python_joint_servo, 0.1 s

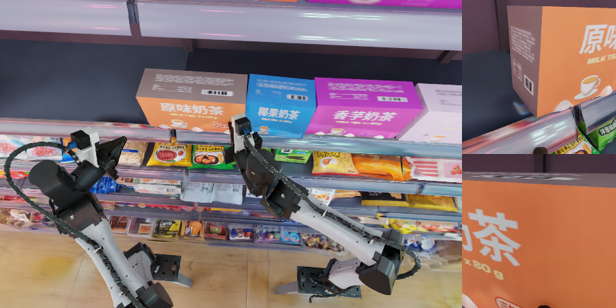R joints 59 89 83 6 33 0, 325 54 328, 90 44 0, 44 -90 1, 0. L joints 44 48 58 -11 72 -1, 257 334 324, 88 -48 -1, -48 -88 3, 0. Camera -81 27 894, 49 3 -87, 8 -100 1
right.servo_j([1.027, 1.553, 1.451, 0.099, 0.576, -0.006])
right.gripper.move(0.000)
left.servo_j([0.761, 0.843, 1.011, -0.189, 1.263, -0.011])
left.gripper.move(0.000)

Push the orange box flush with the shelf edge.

right.servo_j([1.029, 1.558, 1.449, 0.084, 0.589, -0.005])
left.servo_j([0.771, 0.852, 1.015, -0.158, 1.188, -0.013])
